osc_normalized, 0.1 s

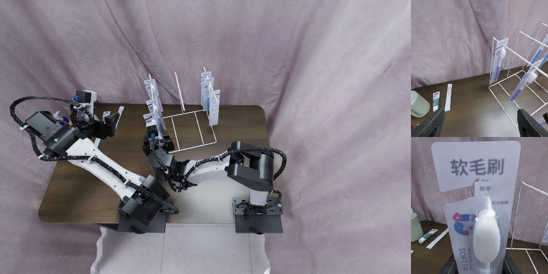R 225 168 253, 96 28 0, 28 -96 2, 41. L 230 316 338, 89 -24 -38, -26 -96 -2, 80. Camera -183 -11 907, 50 -1 -87, 0 -100 1

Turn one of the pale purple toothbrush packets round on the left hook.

[-0.001, 0.000, 0.004, 0.000, 0.000, 0.000, 0.19, 0.000, 0.000, 0.000, 0.000, 0.000, 0.000, -0.71]
